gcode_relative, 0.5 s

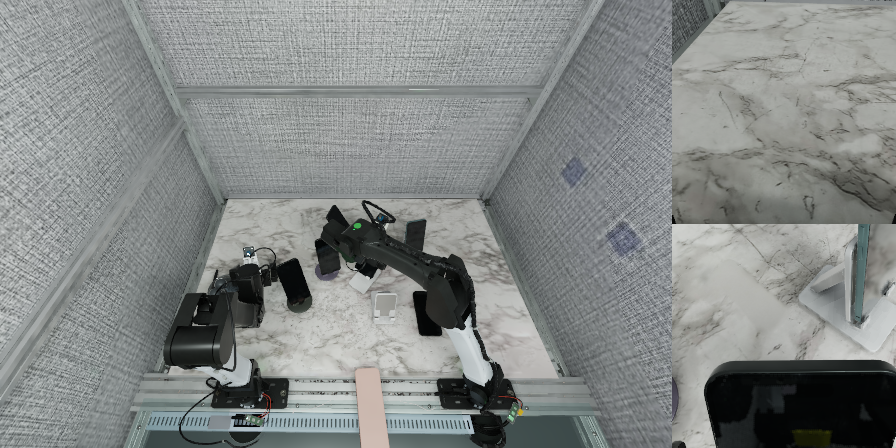R 384 -51 141, 56 -44 -70, -62 -79 1, 98. L 367 350 66, 89 24 -40, 23 -97 -8, 98. Camera -127 67 876, 64 1 -77, 0 -100 -1

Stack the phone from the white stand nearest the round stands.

T1 G91 G1 X0.3 Y-0.2 Z0.2 A0.0 B0.0 C0.0 S98.4
